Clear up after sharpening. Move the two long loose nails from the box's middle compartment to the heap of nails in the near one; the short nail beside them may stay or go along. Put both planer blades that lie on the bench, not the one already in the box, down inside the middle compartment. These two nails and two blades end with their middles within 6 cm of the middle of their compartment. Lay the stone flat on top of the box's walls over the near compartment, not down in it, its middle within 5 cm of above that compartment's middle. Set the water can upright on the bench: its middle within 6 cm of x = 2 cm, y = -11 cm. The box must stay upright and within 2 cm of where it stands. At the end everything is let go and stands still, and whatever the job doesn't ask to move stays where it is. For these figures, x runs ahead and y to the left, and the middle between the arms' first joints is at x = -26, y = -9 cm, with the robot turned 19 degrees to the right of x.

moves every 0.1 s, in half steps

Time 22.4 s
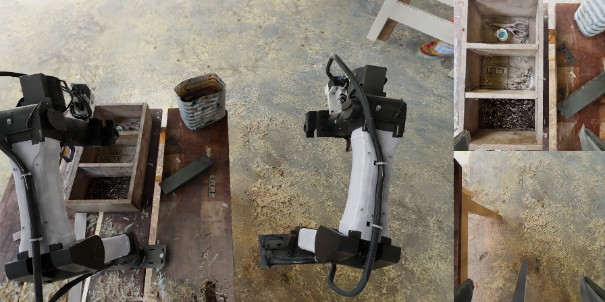C562 R564645344498588548600501502092 L412645337500588547600499503092

L497512505499488497495
L493522510496476495495
L487536516495462493491
L487542520493454492493
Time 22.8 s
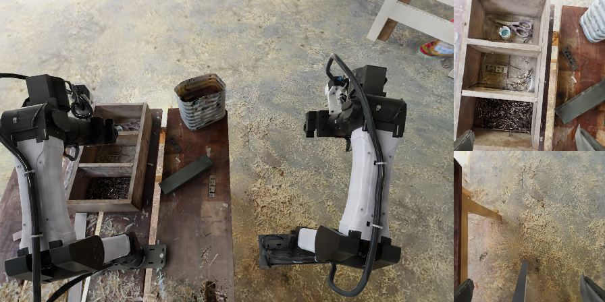C562 R564645344498588548600501502092 L411648339498589546599496513083

L485546519491450491490
L483546520492446489493
L481546519492444489490
L484546519492444489493
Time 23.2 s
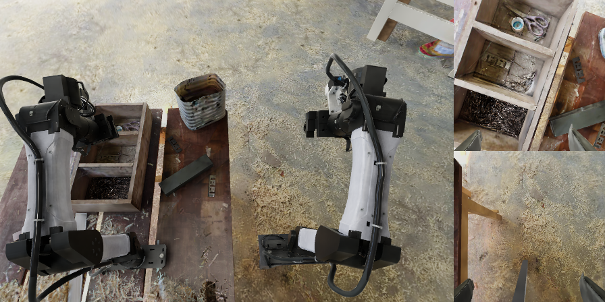C562 R564645344498588548600501502092 L409656342492591540592492537070

L484546519493444492491
L483546520493444492493
L483546520493444492490
L483546520493444492493
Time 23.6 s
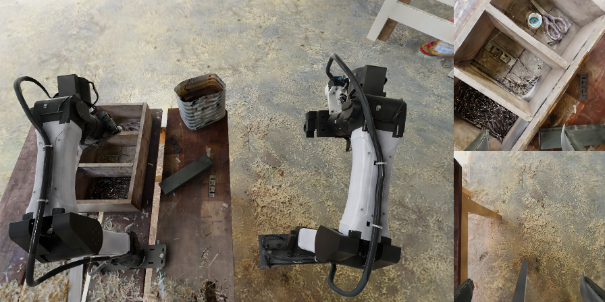C562 R564645344498588548600501502092 L407663346487594533579490561058

L484544519495446493491
L483544520495446493493
L484540523497444492490
L483536527497444492493
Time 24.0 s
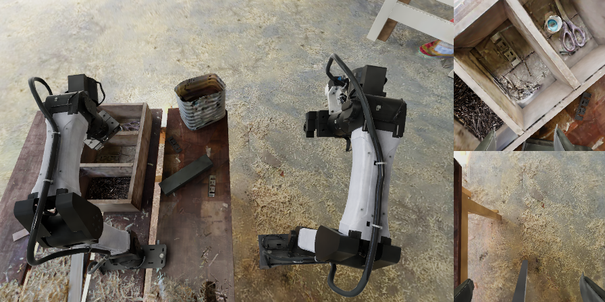C562 R564645344498588548600501502092 L405670349484596525560489579045

L483536527499444493490
L482534531499444493493
L483542529501446494491
L482554527500446491493
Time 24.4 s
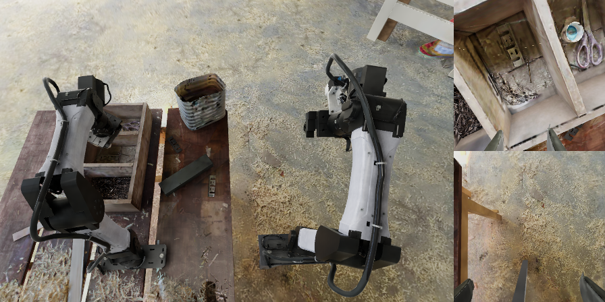C562 R564645344498588548600501502092 L404679353484597517537490592033

L483566525503452490491
L485582519502456488494
L488580510500462487500
L494580508502474488500
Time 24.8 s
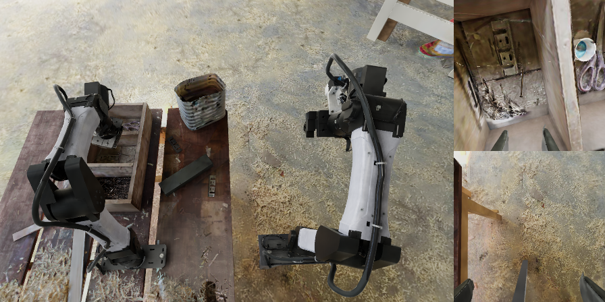C562 R564645344498588548600501502092 L402690358485597517518486597026

L496574507506484488500
L498568504506490489500
L500560500503494490500
L501542498501496494500
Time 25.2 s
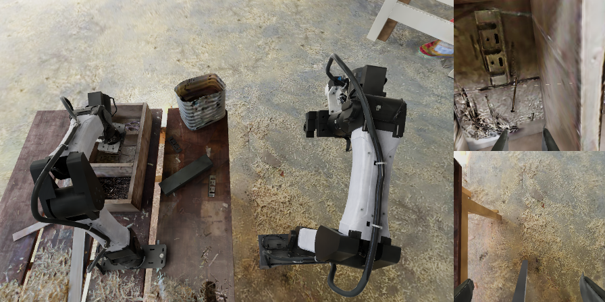C562 R564645344498588548600501502092 L402700360488597522513480597026

L499536497501496494500
L498532499502496496500
L496532498
L497532496500496496500
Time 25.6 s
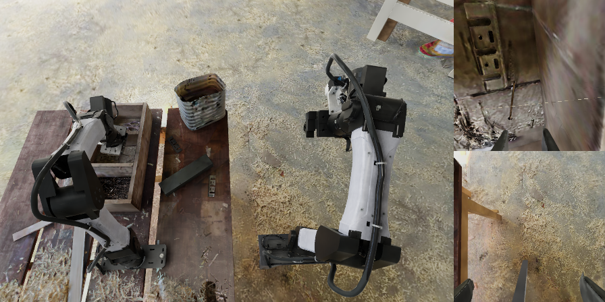C562 R564645344498588548600501502092 L402704360489596524513477597026

L497530496502496496500
L497528496
L497528496501498498500
L496524498
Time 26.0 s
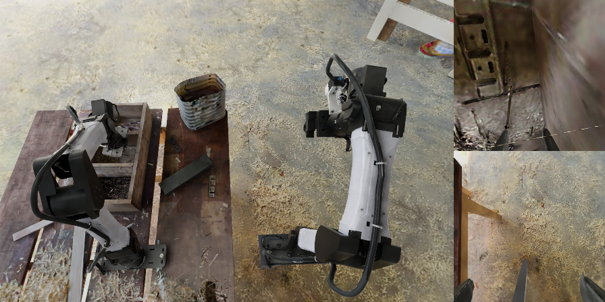C562 R564645344498588548600501502092 L402707361489596526512475596026

L497520494
L497514494
L496512495
L496512495
L496512495
L497512494
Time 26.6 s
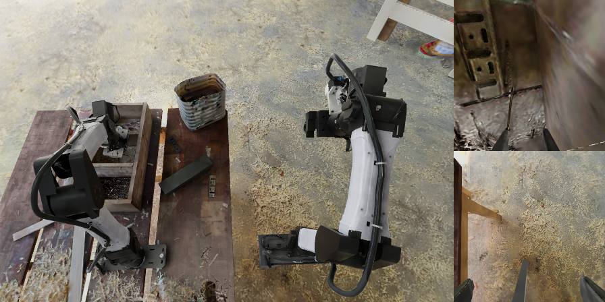C562 R564645344498588548600501502092 L402708361490596526512475596026

L497512494
L497510494
L497506496
L497506496
L496506498
L496506498
L496506498
L498506499
L498504499
L498504499
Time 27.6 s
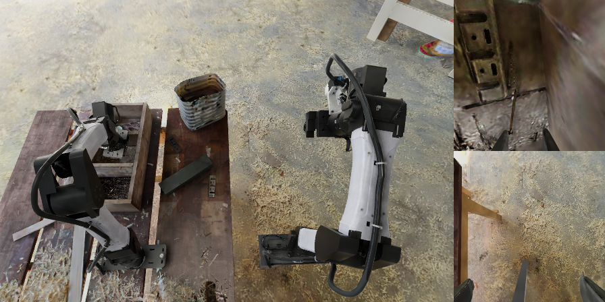C562 R564645344498588548600501502092 L402709360490596526511476596026

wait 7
L495506502501496498500
L489510503501492498500
L491518500496494498500
L496522495494496499500
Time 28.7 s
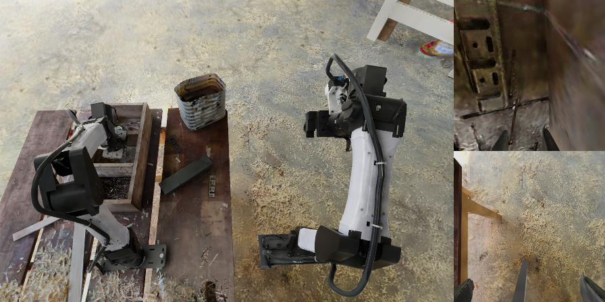C562 R564645344498588548600501502092 L400711361490596524508476597026

L501528494492498498500
L501532494490498497500
L502532492490500497500
L502530492489500499500
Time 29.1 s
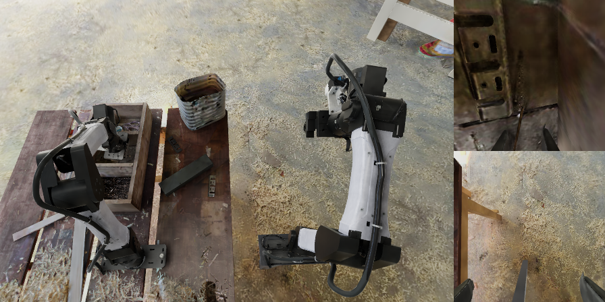C562 R564645344498588548600501502092 L400714360491597522508479597026

L502530492490500497500
L502530492490500497500
L502532492489500499489
L502532492489500499489
L502532492490500497489
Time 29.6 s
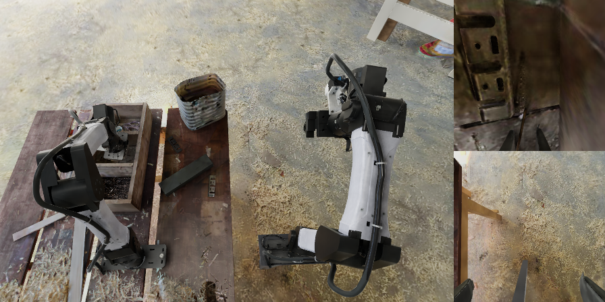C562 R564645344498588548600501502092 L400714360491597521508480598014

L502532492490500497493
L505532491490500497489
L505530491492500498492
L505530491492502498500
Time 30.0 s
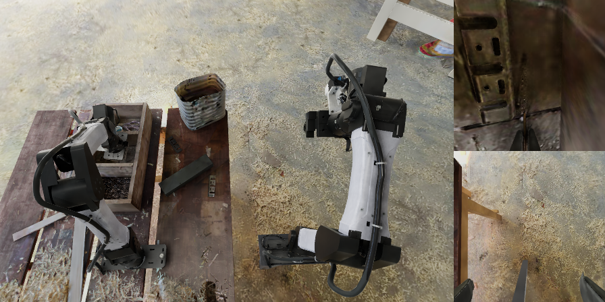C562 R564645344498588548600501502092 L400714360491597521507480598003

L505530491492502498500
L505530491492502498500
L508502497500504500498
L510472503505506503498
L507444508515506506498
L504416513524504506498
L501412512513504505498
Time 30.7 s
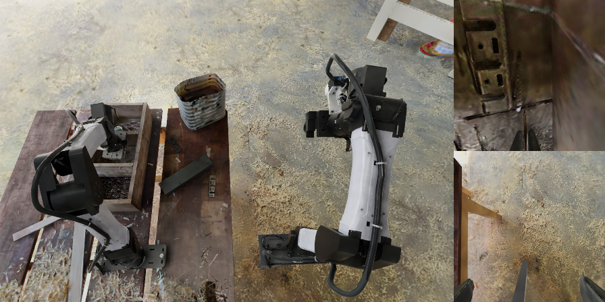C562 R564645344498588548600501502092 L400709360490596525507476597003

L502424505498504504498
L501426498484506505498
L496416498482508509498
L495404493488512519498
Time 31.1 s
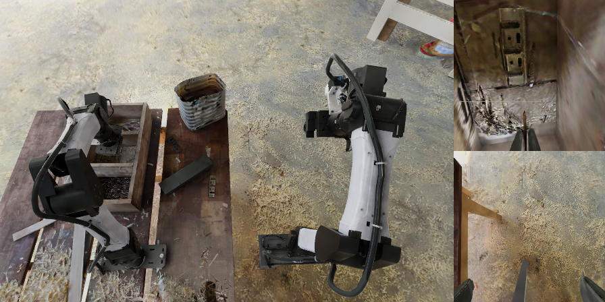C562 R564645344498588548600501502092 L400699356491599512507488599003

L497394494496518525498
L499390488499522529498
L497380485499524531498
L495408493502518526498
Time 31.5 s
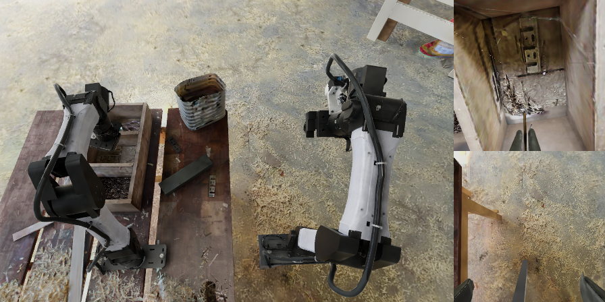C562 R564645344498588548600501502092 L401688351483598504516498599003

L492442503506512519498
L494472503502508513498
L497482501500508509498
L500488500499508506498
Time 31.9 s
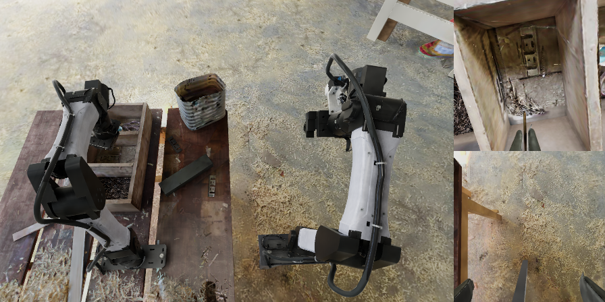C562 R564645344498588548600501502092 L400686351479598505517499598003

L500492500497508505498
L501492498497508505498
L500492500499508506498
L500492500499506506498
L501492498497506505498
L502492496497506505498
L503492499497506505498
L503492499497506505498
L503492499500506504498
L502492501500506504498
L503492499498506504498
L502492496497506505498
L503492499498506504498
L503492499498506504498
L503482490502520505498
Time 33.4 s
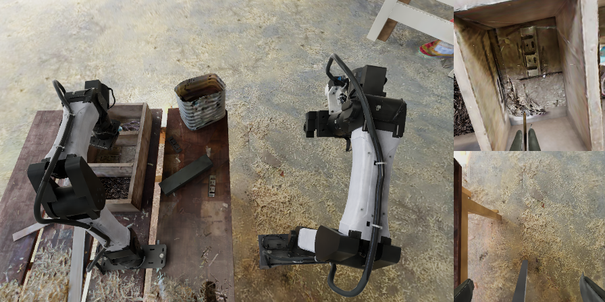C562 R564645344498588548600501502092 L400686351479598504518500598003

L503470481506532505498
L503470468506546505498
L503464468508554506498
L502470465504558505498
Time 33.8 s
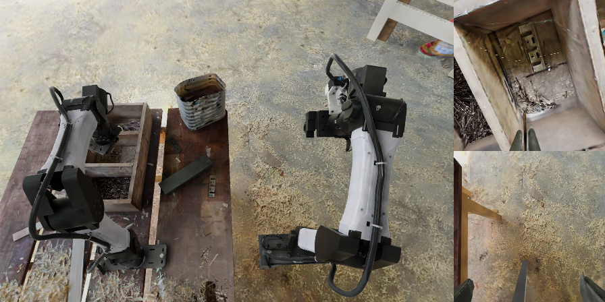C562 R564645344498588548600501502092 L401685346479597509536499593003

L501478464503560504498
L502482465503562504498
L504480466503564504498
L504480466503564504498
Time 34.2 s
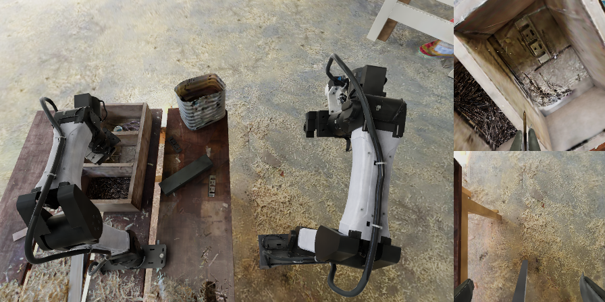C562 R564645344498588548600501502092 L401684340483598514560499580003

L504480466503564504498
L506482467503564504498
L506482467503564504498
L507484470503564504498
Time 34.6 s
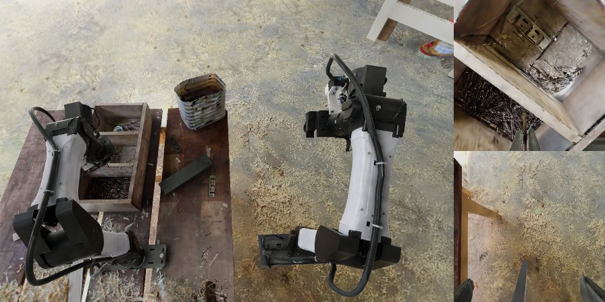C562 R564645344498588548600501502092 L401684334487598517579500561003

L507484470503566504498
L507488470504566502498
L508492468504564502498
L509498469504564502498
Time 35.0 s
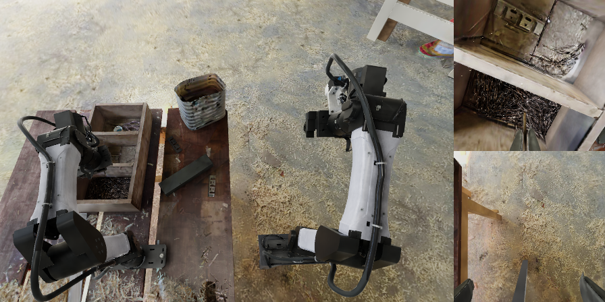C562 R564645344498588548600501502092 L400685329492598519593500537003

L510502472504564502498
L510524476504560502498
L509542482505558503498
L509558491502544501498
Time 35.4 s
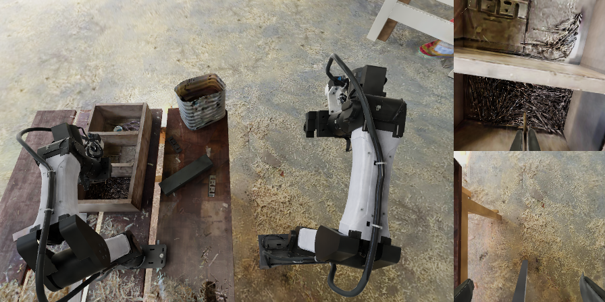C562 R564645344498588548600501502092 L400692325498598520599500513003

L510556498500530500498
L509550505501518498498
L507540504499512497498
L508534502499508497498
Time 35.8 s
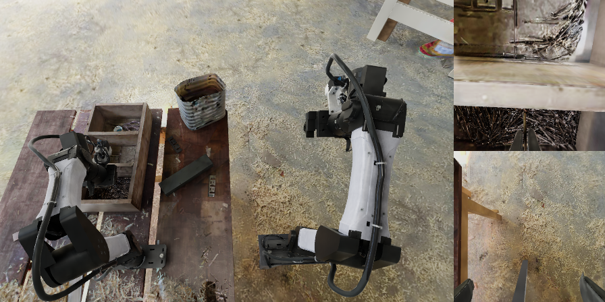C562 R564645344498588548600501502092 L401701325499598519600500505003

L507526504501506498498
L507524504501506498498
L507520504501506498498
L507516504501506498498
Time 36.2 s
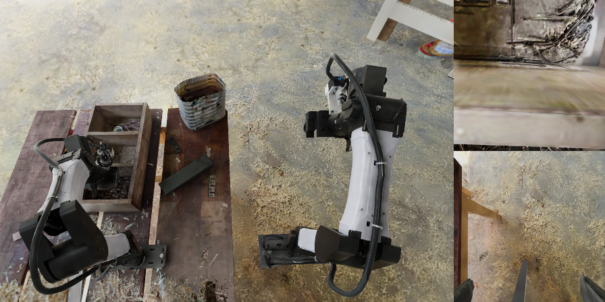C562 R564645344498588548600501502092 L400705325500598519600499505003

L507514504501506498498
L506514505503506499498
L506514505503506499498
L507510504500506500498
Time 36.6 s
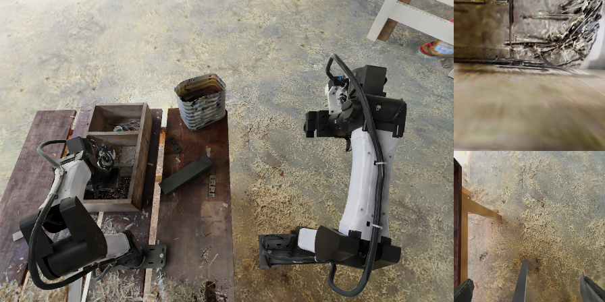C562 R564645344498588548600501502092 L400708326500598519600499505003

L507502504
L507498504
L504496505
L504496505
L504496505
L504496505
L504496505
L504496505
